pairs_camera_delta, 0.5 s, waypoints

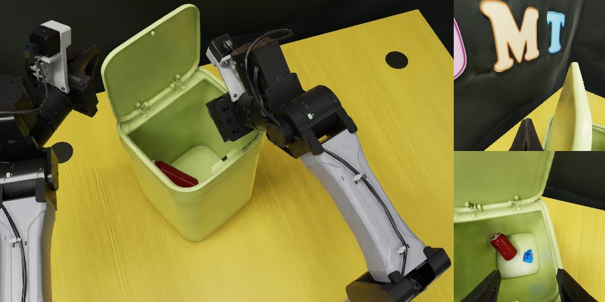R 4 -78 846, -38 -16 91, 83 -49 27, 62. L -205 -151 785, 44 -77 47, 90 37 -23, 0. Camera 1054, 0 -49 -87

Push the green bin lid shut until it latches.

R: position x=+79 y=-8 z=-16 rotation rx=-0.7 ry=+5.6 rz=+9.9 grip=-1 | L: position x=+36 y=+36 z=-14 rotation rx=-8.5 ry=-3.9 rz=+2.4
